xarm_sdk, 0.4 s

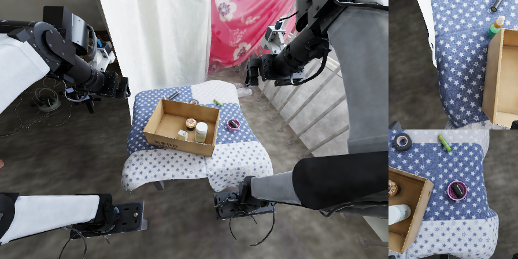R 274 -275 331, 47 -1 -88, -1 -100 1, 95. L 339 195 266, 54 -7 -84, -18 -98 -3, 95. Camera -65 -17 580, 59 -10 -80, -11 -99 4
right.set_servo_cartesian([273.7, -275.0, 330.9, 179.7, -27.9, -0.2])
right.set_gripper_position(850)
left.set_servo_cartesian([339.1, 195.0, 266.4, -177.7, -32.8, -11.8])
left.set_gripper_position(850)

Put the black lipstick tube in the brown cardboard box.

right.set_servo_cartesian([284.9, -271.6, 316.9, 180.3, -27.4, 1.4])
left.set_servo_cartesian([385.2, 154.7, 246.9, -176.4, -38.8, -19.3])
